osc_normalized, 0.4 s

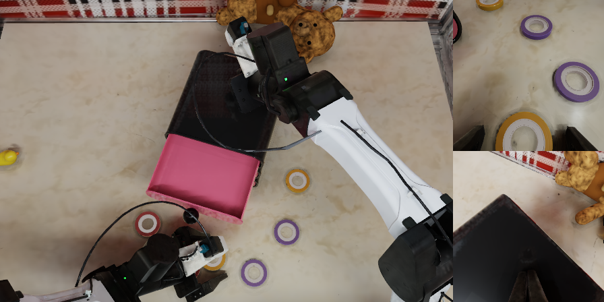R 476 -33 197, 59 33 -74, 49 -87 0, 0. L 170 31 15, 30 -73 -62, -93 -38 0, 80. Camera 52 12 885, 37 -2 -93, -2 -100 1

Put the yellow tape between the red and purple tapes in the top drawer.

[0.000, 0.000, 0.000, -0.011, 0.000, 0.000, 1.00, -0.002, -0.002, -0.005, 0.000, 0.000, 0.000, -0.86]
